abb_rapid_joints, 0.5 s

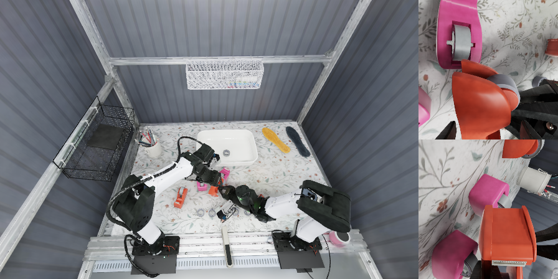R joints 60 92 23 43 12 -104, 223 12 77, 61 66 -44, 6 52 85, 9. L joints -37 93 67 -45 23 -14, 240 39 113, -2 -49 -87, -47 -77 44, 59. Camera -121 66 886, 63 0 -77, -2 -100 -1
T_ROB_R: MoveAbsJ [59.6,92.4,23.0,43.1,11.8,-103.6], vmax, fine, tool0;
T_ROB_R: g_MoveTo 9.0;
T_ROB_L: MoveAbsJ [-37.5,92.5,67.3,-44.7,23.0,-13.5], vmax, fine, tool0;
T_ROB_L: g_MoveTo 58.9;

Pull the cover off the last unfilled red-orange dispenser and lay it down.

T_ROB_R: MoveAbsJ [59.6,92.4,23.0,43.1,11.8,-103.5], vmax, fine, tool0;
T_ROB_R: g_MoveTo 0.0;
T_ROB_L: MoveAbsJ [-37.4,93.3,67.3,-43.3,22.4,-13.8], vmax, fine, tool0;
T_ROB_L: g_MoveTo 59.6;
